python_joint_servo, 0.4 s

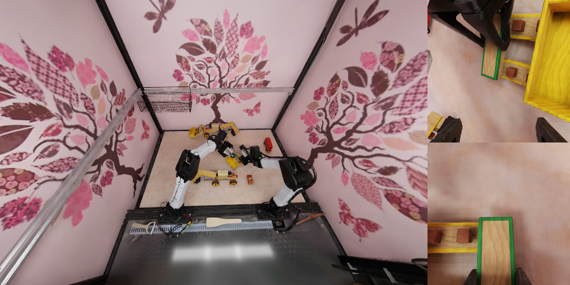R joints 14 99 43 8 -12 -14, 389 -172 35, 59 36 -72, 54 -84 2, 31. L joints -35 126 103 -33 23 100, 411 -71 100, 19 -61 -77, -53 59 -61, 65. Camera -140 80 871, 64 -3 -77, -4 -100 0
right.servo_j([0.247, 1.722, 0.759, 0.134, -0.205, -0.253])
right.gripper.move(0.031)
left.servo_j([-0.610, 2.192, 1.806, -0.579, 0.404, 1.747])
left.gripper.move(0.065)

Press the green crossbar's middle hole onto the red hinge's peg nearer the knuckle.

right.servo_j([0.247, 1.756, 0.733, 0.101, -0.188, -0.252])
right.gripper.move(0.000)
left.gripper.move(0.064)
